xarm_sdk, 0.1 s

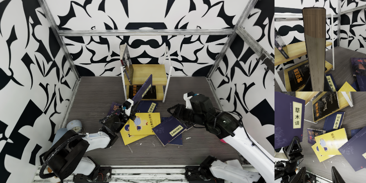R 232 -116 276, 55 52 -65, -9 -74 -67, 43. L 323 70 230, 80 -59 12, -58 -81 -10, 7. Camera -120 67 891, 62 -1 -78, -1 -100 0
right.set_servo_cartesian([232.4, -115.6, 275.8, -134.4, -21.1, -27.0])
right.set_gripper_position(401)
left.set_servo_cartesian([323.1, 69.8, 230.3, -41.2, -81.1, -175.1])
left.set_gripper_position(61)

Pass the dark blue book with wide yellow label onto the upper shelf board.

right.set_servo_cartesian([244.4, -126.8, 291.3, -136.5, -18.8, -34.2])
right.set_gripper_position(430)
left.set_servo_cartesian([319.5, 53.9, 238.6, -57.4, -67.7, -152.9])
left.set_gripper_position(0)
